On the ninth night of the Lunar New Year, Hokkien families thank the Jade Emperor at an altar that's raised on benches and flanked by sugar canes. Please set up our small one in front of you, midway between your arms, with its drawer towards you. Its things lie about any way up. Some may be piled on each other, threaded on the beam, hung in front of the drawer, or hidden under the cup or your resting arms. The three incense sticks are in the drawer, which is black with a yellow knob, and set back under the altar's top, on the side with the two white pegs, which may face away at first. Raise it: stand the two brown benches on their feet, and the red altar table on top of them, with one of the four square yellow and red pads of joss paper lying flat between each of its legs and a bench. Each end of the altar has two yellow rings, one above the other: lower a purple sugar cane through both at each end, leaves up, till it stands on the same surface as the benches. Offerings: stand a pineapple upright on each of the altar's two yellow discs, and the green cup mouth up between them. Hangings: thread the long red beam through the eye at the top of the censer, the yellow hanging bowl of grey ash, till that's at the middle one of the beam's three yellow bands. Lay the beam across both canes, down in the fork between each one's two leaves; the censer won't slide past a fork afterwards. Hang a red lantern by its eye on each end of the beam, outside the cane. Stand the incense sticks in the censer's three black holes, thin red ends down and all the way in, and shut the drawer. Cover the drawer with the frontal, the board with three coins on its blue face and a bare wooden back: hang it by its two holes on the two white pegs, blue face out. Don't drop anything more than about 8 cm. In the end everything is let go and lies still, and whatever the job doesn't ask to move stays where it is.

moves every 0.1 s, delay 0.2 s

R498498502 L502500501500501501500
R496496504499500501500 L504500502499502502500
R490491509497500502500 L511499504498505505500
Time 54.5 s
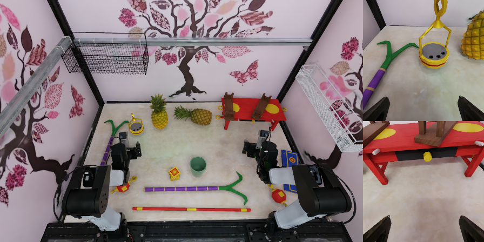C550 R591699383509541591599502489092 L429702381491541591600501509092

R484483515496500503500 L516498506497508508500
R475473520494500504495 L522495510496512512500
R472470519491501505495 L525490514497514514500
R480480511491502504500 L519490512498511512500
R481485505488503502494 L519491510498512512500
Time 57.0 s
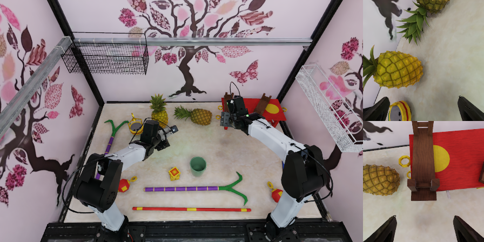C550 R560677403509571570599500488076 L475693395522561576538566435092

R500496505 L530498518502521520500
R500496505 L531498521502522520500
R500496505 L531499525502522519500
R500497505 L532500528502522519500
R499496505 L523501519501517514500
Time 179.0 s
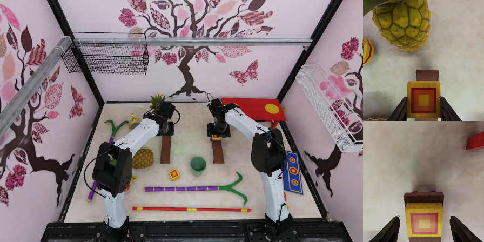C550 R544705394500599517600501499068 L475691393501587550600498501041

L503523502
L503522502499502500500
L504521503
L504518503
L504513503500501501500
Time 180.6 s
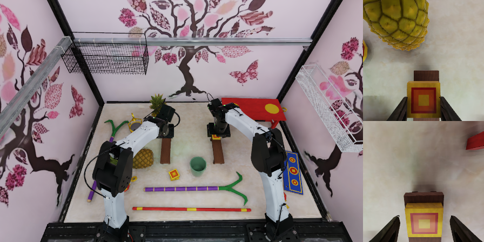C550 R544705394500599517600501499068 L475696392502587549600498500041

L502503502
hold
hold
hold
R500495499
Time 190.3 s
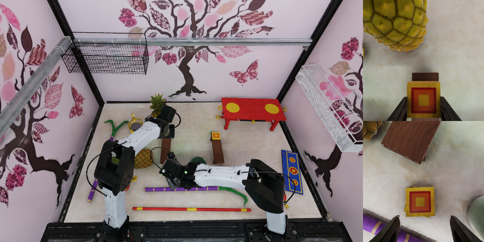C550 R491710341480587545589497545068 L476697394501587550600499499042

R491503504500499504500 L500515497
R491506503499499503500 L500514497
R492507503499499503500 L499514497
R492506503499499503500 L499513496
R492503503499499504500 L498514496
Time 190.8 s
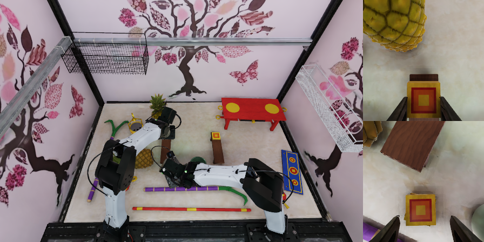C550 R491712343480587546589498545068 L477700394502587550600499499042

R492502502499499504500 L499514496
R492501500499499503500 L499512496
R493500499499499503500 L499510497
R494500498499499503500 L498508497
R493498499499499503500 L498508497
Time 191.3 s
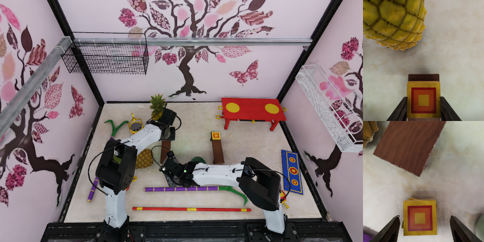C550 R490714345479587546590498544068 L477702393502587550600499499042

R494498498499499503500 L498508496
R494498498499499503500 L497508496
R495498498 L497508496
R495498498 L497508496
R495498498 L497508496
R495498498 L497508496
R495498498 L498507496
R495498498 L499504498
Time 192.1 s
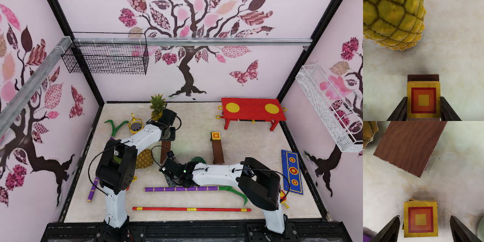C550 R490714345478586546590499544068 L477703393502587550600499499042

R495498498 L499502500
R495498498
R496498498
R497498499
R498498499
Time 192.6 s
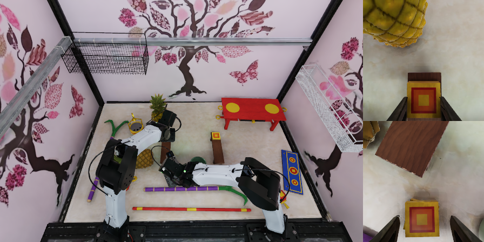C550 R489714345477586545589500545068 L476704393501587549600499499042

R499499499
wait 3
R500499499500500500495
R500499499500500500495
R499499500500500500492
R499499499500500500492
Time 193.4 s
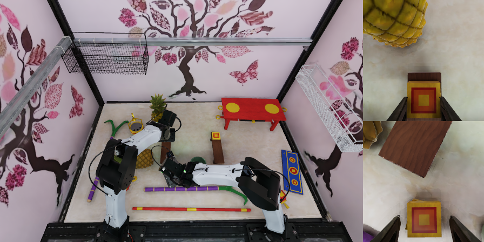C550 R488714344477586545589501545064 L476704393501587549600499499042

R499498500500500500492
R499498500500500500492
R499498500500500500492
R499498500500500500492
R499498499500500500492
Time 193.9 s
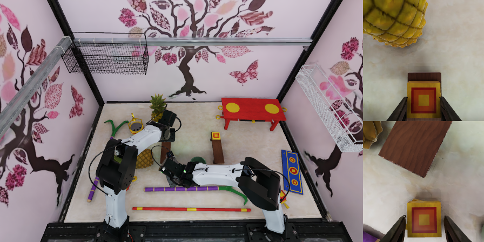C550 R488714344477586545589501545049 L476704393501587549600499499042

R499499500500500500492
R499498500500500500492
R499499499500500500492
R499499500500500500495
R499498500500500500495
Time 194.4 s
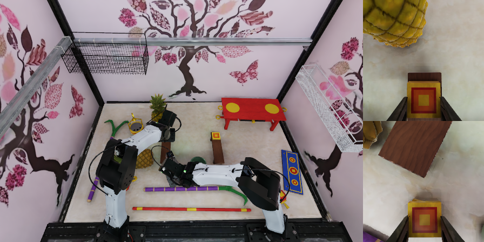C550 R488714344477586545589501545041 L476704393501587549600499499042

R499498499500500500506
R499498500
R499499500
R499498500
hold
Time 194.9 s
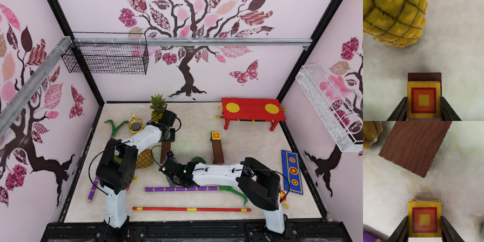C550 R489714344477586545589501545041 L476704393501587549600499499042

hold
hold
hold
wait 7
L500500500500500501527
L500500500500500501527
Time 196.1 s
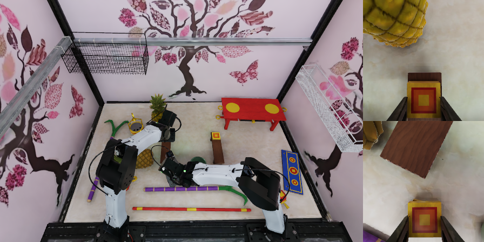C550 R488713344477586545589501545041 L476704393501587549600499499042

L500500500500500501516
hold
hold
hold
R500496500
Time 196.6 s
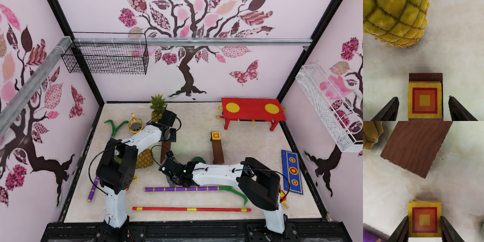C550 R488713344477586545589501545041 L476704393500587549600500500067

R500491500
R500481500
R501471499
R502463494500502502500 L500496498
R504457488500503505500 L500492496
R510452484500507508500 L500486493
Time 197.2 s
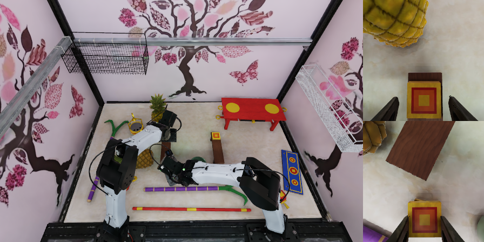C550 R488709345478587544589500545041 L476704393500587549600500499067

R515451480500510510500 L500479492
R517460481500510509500 L500476492
R528469491500510506500 L501470491503499498500
R536475502500510503500 L502466489503498497500
R540476508501509501500 L503467487502498497500
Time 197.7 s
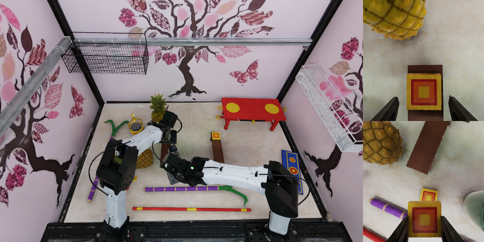C550 R491692339471584546592511538042 L476704389499589546600502499067

R544479516502509500500 L504471482500498497500
R546483520502509498500 L505474479499497497500
R547490521501508496500 L506475477499497497500
R548495520501507494500 L506477473498496497500
R549498518500507494500 L506479470497495497500
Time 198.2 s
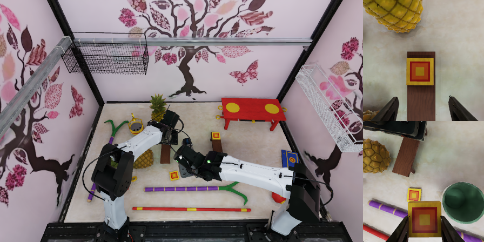C550 R505684345475583549595512527042 L479698383500590544600500500067

R549500517500506494500 L505483467495494497500
R536499511500504495500 L501487474496495498500
R535501510500504496500 L500490472496495499500
R537503510499505496500 L500491469495495499500
R544504513498506496500 L501492464494494499500
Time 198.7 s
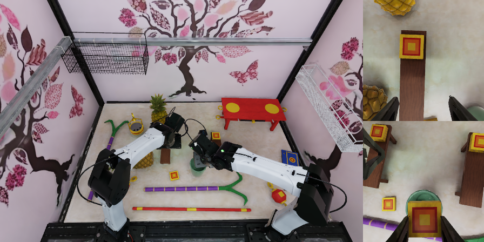C550 R520684353485585551598507518042 L482694373500592539600498504067

R534502510499505497500 L499492472495495499500
R531505509499504498500 L496495468494494499500
R532508510499505499500 L495498462493494500500
R533509512499505499500 L496499459492494500500
R531512517501506500500 L499501455491494500500
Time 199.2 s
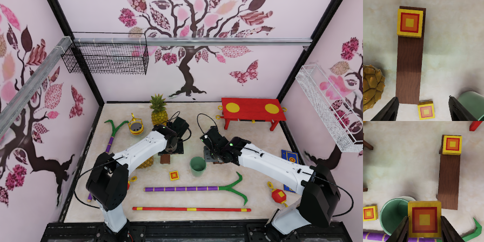C550 R533686358493587549600503509042 L484694363498594533600499509067

R523515518502504501500 L500505454490493499500
R516515515503503501500 L498506458490493499500
R508521510502501500500 L502510458490493498500
R501529505 L505513460490492496500
R499527502500499499500 L504510467492493496500
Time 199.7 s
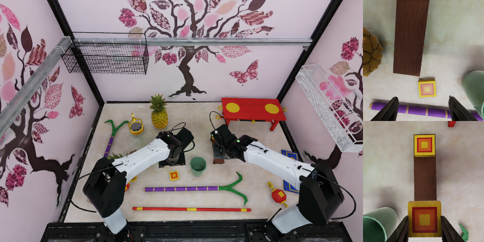C550 R544692364499587550600502500042 L486697349495597523599502514068

R500517501 L507512477494494495500
R498503503503500501500 L509512487497494494500
R499499502503500501500 L511515491498495494500
L508516493498496495500
L504516496497497497500
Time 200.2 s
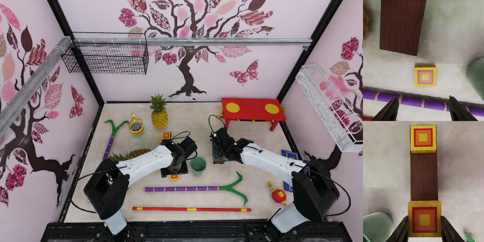C550 R544698365499587549600501500042 L489703341497598517598500520068

L500515496497498499500
L499514496497498499500
R502501500 L498512496497499499500
L497510496497499500500
R501498501 L496505497
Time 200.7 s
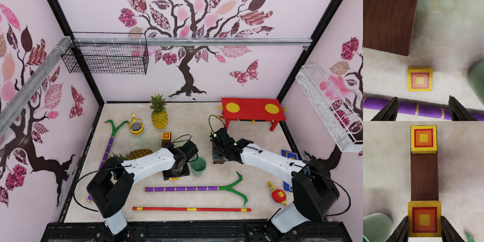C550 R544699364499587549600501500042 L490708341498598517598498521068

R501497501 L494501498499499501500
R501497501 L493500498
R501497500 L493500498
R501497500 L493500498
R501497500 L493500498
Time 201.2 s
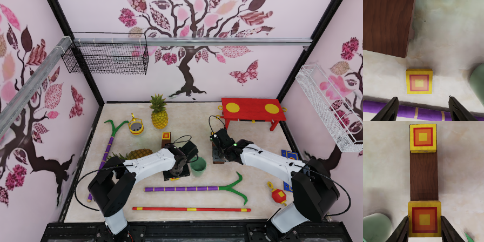C550 R544699365499587549600501500042 L490709341498599517598499521068

R501497500 L493500498
R501497500 L494499498
R501497500 L496498498
L498498498
L499497499
L499497499
L499497499
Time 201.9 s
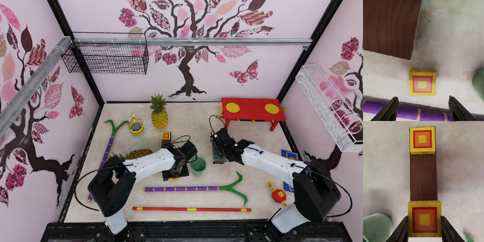C550 R545698365499587550600501500042 L489710341497599516597499522068

L499497499
L499497499
L499497499
L499497499
L499497499
L499497499
R500504500 L499502500
R499507500 L499506501
R499510500 L498510502
R498510501 L500512504
R498510501 L501512505
R497510502 L502513505500502499500
R497510501 L502513504
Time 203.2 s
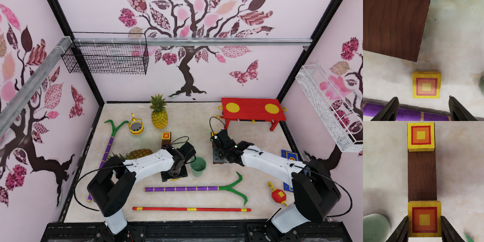C550 R545700364499587550600501500042 L488712341497599516597500523068

R497511501 L501515503
R497514500 L502516502
R497513500 L502514502
R498512500 L502511501
R497509500 L502508501
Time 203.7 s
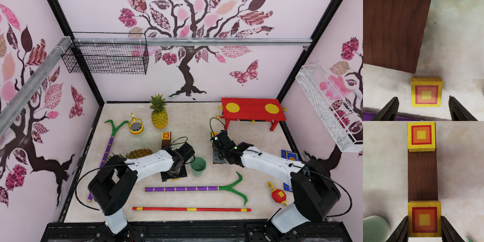C550 R545701364499586551600502500042 L487714342497599517598499522068

R498508500 L502507500
R498508499 L502507500
R498508499 L502507499
R498509499 L502507499
R498508499 L502507499
R498508499 L501507499
R498508499 L502507499
R498509499 L501506499
R498509499 L501505499
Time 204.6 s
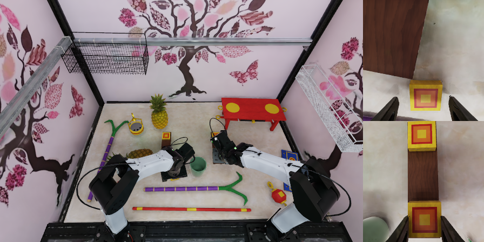C550 R545702365499586551600502500042 L487715342498598517598499522068

R498507499 L501505499
R498505499 L501505499
R499505499 L501505499
R499505499 L501504499
R499505499 L501503499
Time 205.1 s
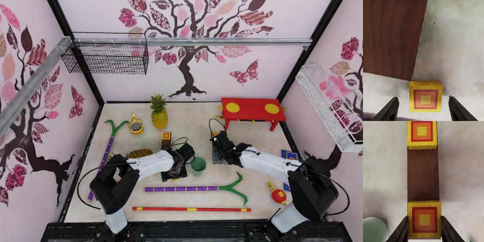C550 R545703365499586551600501500042 L488716342497599517598499522068

R499504500
R499504500
R499504500
R499504500
R499503500
R499503500
R499501500
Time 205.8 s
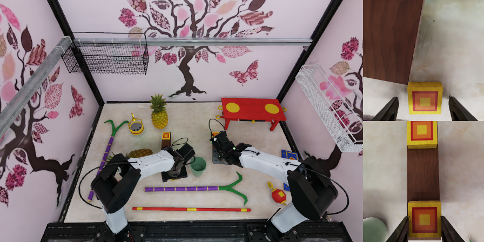C550 R545703365499586550600501500042 L488717342498599516598499521068

R499501500
R499501500
R499501500
R499501500
R499501500
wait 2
L500500500500500500495
L500500500500500500495
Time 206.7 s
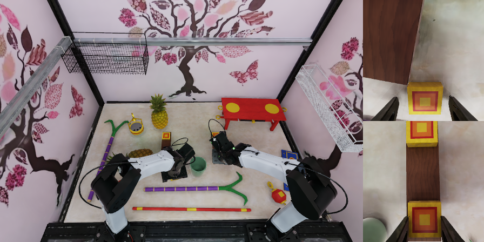C550 R545704364500587550600501500042 L488717342498599516598499521068

L500500500500500500492
L500500500500500500492
L500500500500500500492
L500500500500500500492
L500500500500500500492
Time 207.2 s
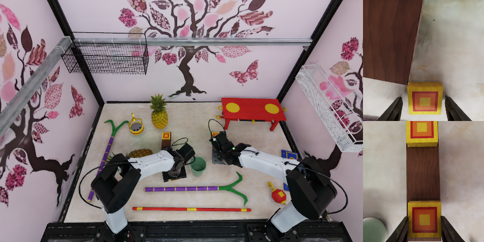C550 R545704364500587550600501500042 L488717342498599516598499521055

L500500500500500500492
L500500500500500500492
L500500500500500500492
L500500500500500500492
L500500500500500500492
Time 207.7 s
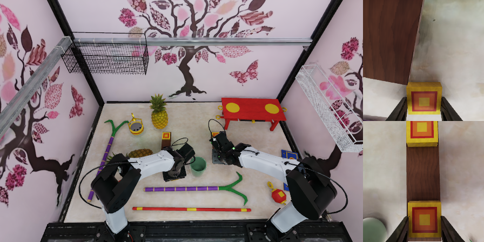C550 R545704364500587550600501500042 L488717342498599516598499521042

L500500500500500500495
L500500500500500500495
L500500500500500500506
hold
hold
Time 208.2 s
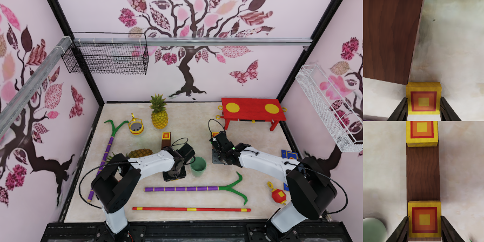C550 R544704365499587550600501500042 L488717342498599516598499521041

hold
hold
R500500499500500500527
R499500499500500500527
R500500499500500500516
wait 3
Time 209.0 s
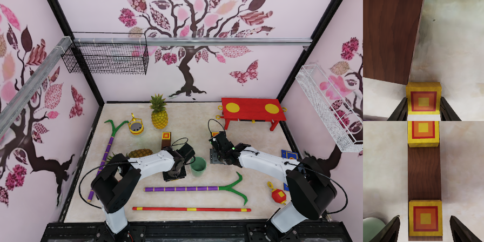C550 R544704364499587550600501500068 L488717342498599516598499521041

R501496498 L500496500
R501492496 L500492500
R501482491 L500481500
R501473486 L501471501
R509465490502499501500 L502460500499501499500
R519464495503498502500 L502452499499503498500
R531473505505495502500 L498449498497505497500
R538483513506492501500 L494450497495507497500
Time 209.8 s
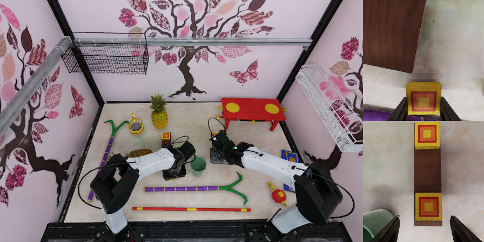C550 R543697362497586551600503501068 L488712342497599514598500521041

R539492516506490500500 L491453497494509497500
R535498518508487499495 L489460505496509498500
R531498521511484498495 L487466512499510499500
R531497523514483497493 L485470518501510499500
R530496525516482496492 L485478526502510500500
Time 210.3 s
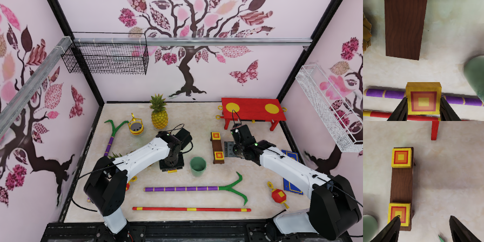C550 R561691369494582558600504505064 L485696345501600509599498513041

R530494526518481494494 L485485532503509501500
R526493524518482494500 L487492532503509501500
R526492523520482492495 L490498535505508501500
R527492524521481490495 L493498539509508499500
R522493520518484491500 L498495537510507498500
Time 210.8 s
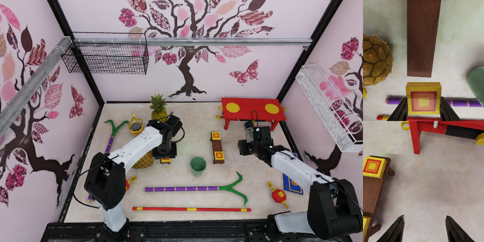C550 R575693376492574567598496517055 L478693355500600510600499507041

R524494520519484489500 L500505524507505499500
R526496519520483487500 L501516510504504500500
R519497514516486489500 L502515504503503501500
R522495514517486487495 L501508500
R522492515519485485495 L504496503504501500500
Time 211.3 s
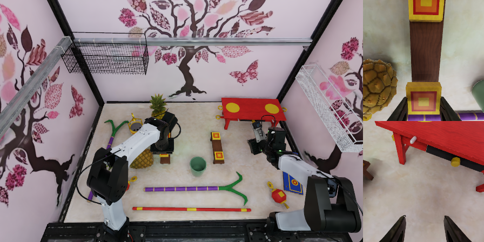C550 R591694383491561578594479528052 L475699362501599512600499501041

R529494514520485482493 L505492504505500499500
R533495512520486480495 L503493503504500500500
R529492511521485479495 L503493503504500500500
R527489511522485477500 L503493502504500500500
R526489509522486476500 L502493502504500500500
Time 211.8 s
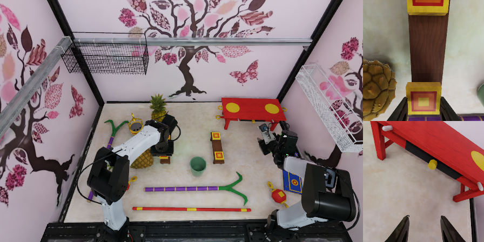C550 R603695388492549587584457533042 L475700362501599513600499500041

R525488508521486475500 L502493502503500500500
R524487506520487475500 L502492502504500500500
R523486505520488474500 L502491503504500500500
R522486505520489473500 L502492503504500500500
R522485505519490472500 L502492503504500500500
